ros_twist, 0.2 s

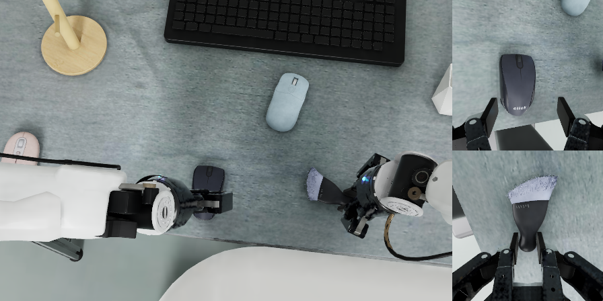R 310 -163 30, 7 20 -98, 95 -31 0, 28. L 291 78 67, 30 -34 -89, -5 -94 34, 72. Camera 94 25 981, 29 2 -96, 8 -100 0

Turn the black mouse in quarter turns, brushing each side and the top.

right_twist: {linear: {x: -0.001, y: -0.001, z: -0.007}, angular: {x: 0.00, y: 0.00, z: 0.00}}
right_gripper: {position: 0.000}
left_twist: {linear: {x: 0.007, y: 0.007, z: 0.003}, angular: {x: 0.15, y: -0.05, z: 0.03}}
left_gripper: {position: 0.073}
